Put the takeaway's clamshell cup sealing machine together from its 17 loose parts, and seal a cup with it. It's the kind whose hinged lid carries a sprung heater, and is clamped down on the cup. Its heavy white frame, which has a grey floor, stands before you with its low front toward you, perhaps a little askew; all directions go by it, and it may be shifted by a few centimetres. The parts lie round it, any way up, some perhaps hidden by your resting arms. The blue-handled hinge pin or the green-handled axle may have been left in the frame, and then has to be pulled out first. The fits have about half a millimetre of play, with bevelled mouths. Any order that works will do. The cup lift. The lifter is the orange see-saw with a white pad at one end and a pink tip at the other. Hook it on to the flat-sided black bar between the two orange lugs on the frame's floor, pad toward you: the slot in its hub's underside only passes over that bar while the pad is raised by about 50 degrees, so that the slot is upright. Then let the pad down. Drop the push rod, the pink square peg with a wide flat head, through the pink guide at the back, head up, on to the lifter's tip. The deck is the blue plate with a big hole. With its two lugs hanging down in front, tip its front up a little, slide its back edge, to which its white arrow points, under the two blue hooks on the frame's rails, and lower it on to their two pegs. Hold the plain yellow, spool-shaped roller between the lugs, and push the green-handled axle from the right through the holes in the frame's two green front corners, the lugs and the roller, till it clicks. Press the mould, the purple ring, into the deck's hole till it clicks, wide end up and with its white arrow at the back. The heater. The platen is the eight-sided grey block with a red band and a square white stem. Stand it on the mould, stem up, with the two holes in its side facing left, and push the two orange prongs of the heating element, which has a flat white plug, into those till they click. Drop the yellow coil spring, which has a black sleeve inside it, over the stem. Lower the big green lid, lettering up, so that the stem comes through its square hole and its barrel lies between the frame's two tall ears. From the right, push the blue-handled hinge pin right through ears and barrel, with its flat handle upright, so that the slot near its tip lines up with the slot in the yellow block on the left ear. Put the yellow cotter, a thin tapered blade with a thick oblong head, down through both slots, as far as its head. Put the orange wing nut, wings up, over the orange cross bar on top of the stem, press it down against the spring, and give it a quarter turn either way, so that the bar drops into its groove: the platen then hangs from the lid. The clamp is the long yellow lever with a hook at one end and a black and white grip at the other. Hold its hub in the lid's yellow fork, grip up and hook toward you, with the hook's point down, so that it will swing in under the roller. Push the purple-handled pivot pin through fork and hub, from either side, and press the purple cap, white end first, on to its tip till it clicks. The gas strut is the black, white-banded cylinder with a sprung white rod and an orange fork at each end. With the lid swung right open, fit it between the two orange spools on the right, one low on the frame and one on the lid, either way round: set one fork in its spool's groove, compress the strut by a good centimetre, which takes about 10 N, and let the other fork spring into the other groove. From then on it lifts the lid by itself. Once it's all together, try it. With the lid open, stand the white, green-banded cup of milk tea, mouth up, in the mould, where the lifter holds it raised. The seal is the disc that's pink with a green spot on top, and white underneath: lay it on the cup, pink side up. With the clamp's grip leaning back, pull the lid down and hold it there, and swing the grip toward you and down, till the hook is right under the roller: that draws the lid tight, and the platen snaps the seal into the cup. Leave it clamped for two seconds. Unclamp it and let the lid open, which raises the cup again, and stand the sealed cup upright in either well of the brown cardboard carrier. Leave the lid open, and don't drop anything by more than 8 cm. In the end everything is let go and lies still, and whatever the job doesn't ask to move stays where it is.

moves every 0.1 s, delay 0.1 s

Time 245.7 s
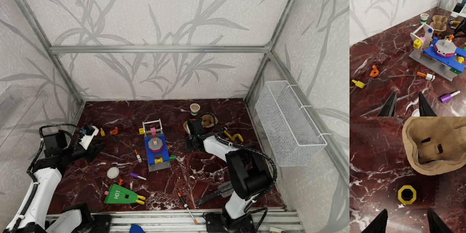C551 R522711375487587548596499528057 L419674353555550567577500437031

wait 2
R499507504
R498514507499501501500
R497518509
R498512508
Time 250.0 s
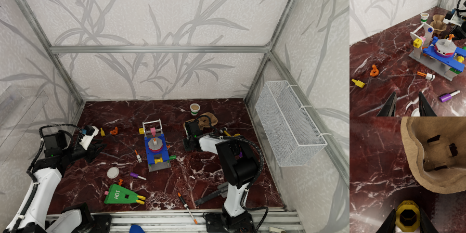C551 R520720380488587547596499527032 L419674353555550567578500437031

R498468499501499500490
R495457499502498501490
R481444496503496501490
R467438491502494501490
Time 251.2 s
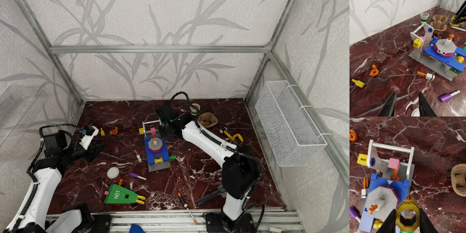C551 R488679372476585547591502542032 L419674353555550567578500437031

R472487481496498495490
R488500487497499496490
R502510492497500495490
R502511497499500496490
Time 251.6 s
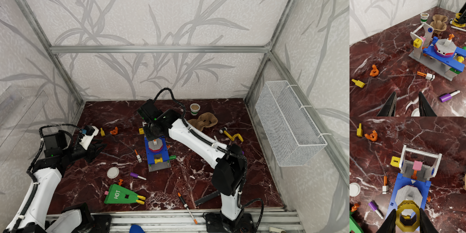C551 R474671366474586544588502548032 L419674353555550567578500437031

R499511498499499497490
R498511499
R498510499
R499508499
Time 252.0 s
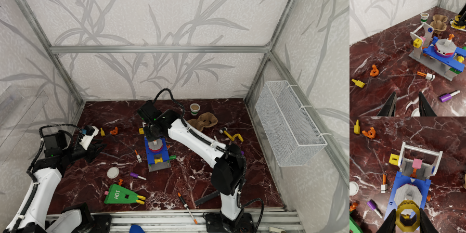C551 R475673365475587543588501548032 L419674353555550567578500437031

R499507499
R499506499
R499506499
R499506499
R499505499
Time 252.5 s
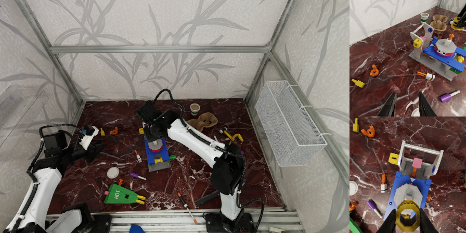C551 R475674365476588542588501548032 L419674353555550567578500437031

R498503500
R498500501
R499499502
R499499502
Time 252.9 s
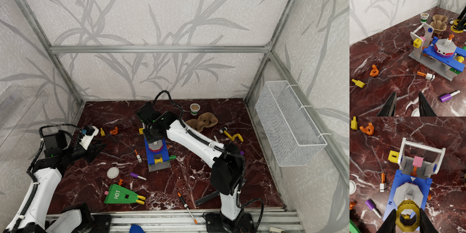C551 R475675365477588542588500548032 L419674353555550567578500437031

hold
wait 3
R500502500
R500505500
R500507500
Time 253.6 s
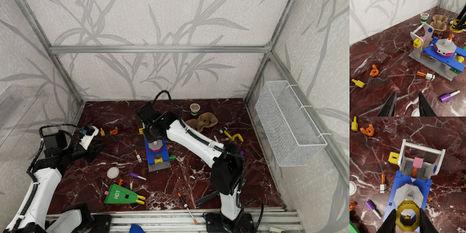C551 R474675365477587543588500548032 L419674353555550567578500437031

R500508500501499500490
R500507501
R500505501
R499502501
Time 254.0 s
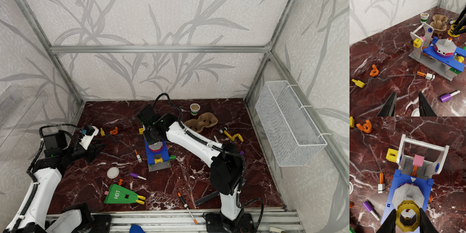C551 R474679365478588542588500548032 L419674353555550567578500437031

R499501502
R500502501
R500503500
R501504500
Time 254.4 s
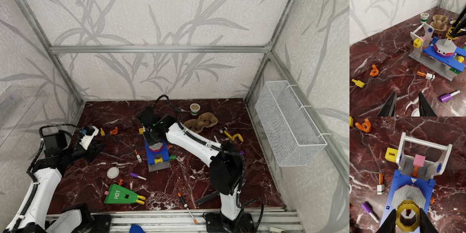C551 R474681365477588542588500548032 L419674353555550567578500437031

R500503501
R500501501
R500501501
R500502501
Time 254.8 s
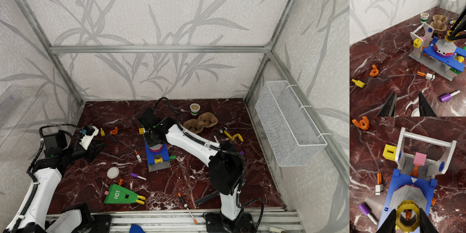C551 R474684365477588542588500548032 L419674353555550567578500437031

R501502500
R501502500
R500502501
R500501501
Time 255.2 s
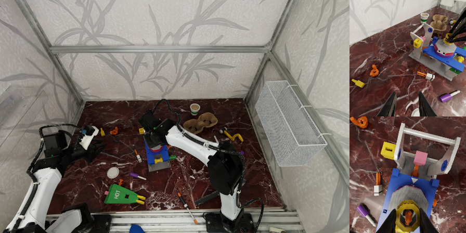C551 R474687365477588542588500548032 L419674353555550567578500437031

R500501501
R500503501
R501503500
hold
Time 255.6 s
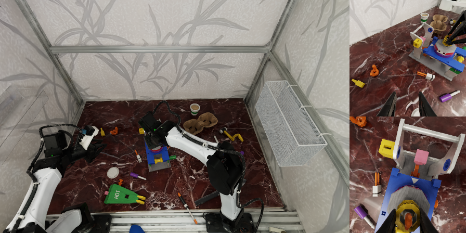C551 R474689365477588542588500548032 L419674353555550567578500437031

R500497501
R500496500
R501497500
R501497500
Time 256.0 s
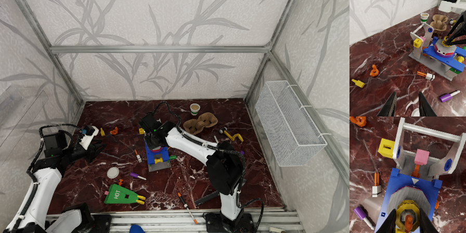C551 R474689365477587543588500548032 L419674353555550567578500437031

R501496500
R501495500
R501495500
R501495500
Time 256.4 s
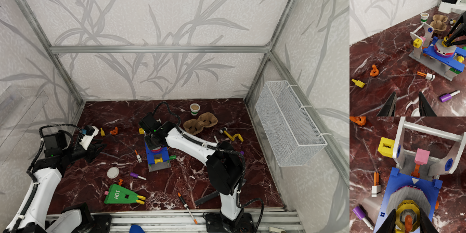C551 R474690365477587543587499549032 L419674353555550567578500437031

R501496500
R501495500
R500496500
R500497500
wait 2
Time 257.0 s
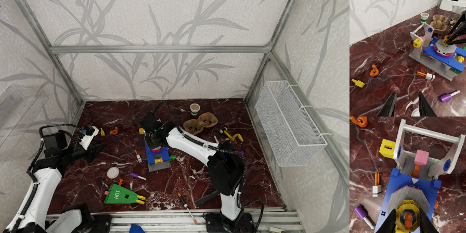C551 R474689365476587543587500549032 L419674353555550567578500437031

hold
R500500500500500500514
R500499500500500500514
R501500500500500500513
R500499500
R503491495
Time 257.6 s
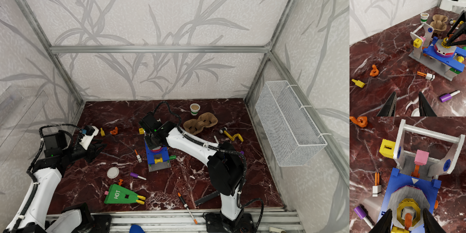C551 R474689365476587543587500549045 L419674353555550567578500437031

R505482491
R508475488
R508471485
R503477479497493495500
